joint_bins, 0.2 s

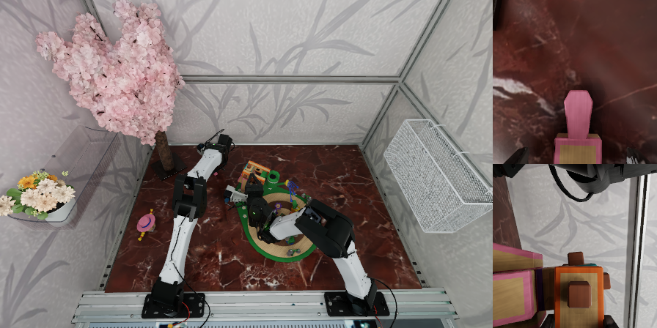R joints 53 126 62 69 49 -90, 414 40 148, 100 8 6, -6 -8 100, 31. L joints -15 149 132 -55 -28 -56, 569 234 22, 39 38 -84, 72 -70 2, 65. Camera -128 68 882, 64 -1 -77, -1 -100 0

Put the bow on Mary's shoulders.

128 128 127 128 127 128 0 128 129 130 127 128 128 179
